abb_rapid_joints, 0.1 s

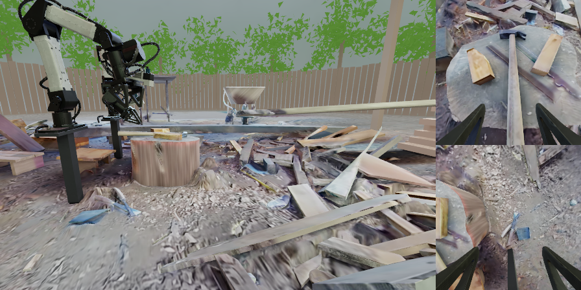R joints -10 82 58 -50 3 5, 295 -331 386, 28 -10 -96, -27 -96 3, 92. L joints -70 109 51 -20 -47 -73, 224 6 286, 73 11 -67, 14 -99 -2, 73. Camera 523 -1158 404, 12 97 -22, 99 -12 0
T_ROB_R: MoveAbsJ [-9.6,81.7,58.3,-49.6,3.2,5.1], vmax, fine, tool0;
T_ROB_R: g_MoveTo 92.4;
T_ROB_L: MoveAbsJ [-70.5,109.5,50.6,-19.6,-46.7,-72.8], vmax, fine, tool0;
T_ROB_L: g_MoveTo 72.9;

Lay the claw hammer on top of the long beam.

T_ROB_R: MoveAbsJ [-9.9,79.7,57.2,-47.2,2.0,3.5], vmax, fine, tool0;
T_ROB_R: g_MoveTo 93.6;
T_ROB_L: g_MoveTo 72.2;
